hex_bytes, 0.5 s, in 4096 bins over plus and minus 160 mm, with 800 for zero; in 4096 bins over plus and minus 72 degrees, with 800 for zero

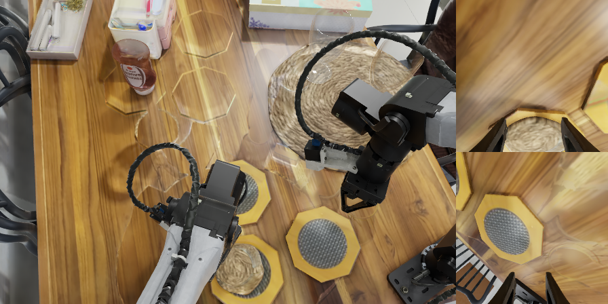R 224 639 181, -16 93 -32, 47 36 81, 33. L -29 682 95, 0 100 -1, 52 1 86, 58. Camera 714, 0 92 40, 100 0 0

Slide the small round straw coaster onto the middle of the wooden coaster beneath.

80B8017F97FF8037FFA6F7F6808830800800800646
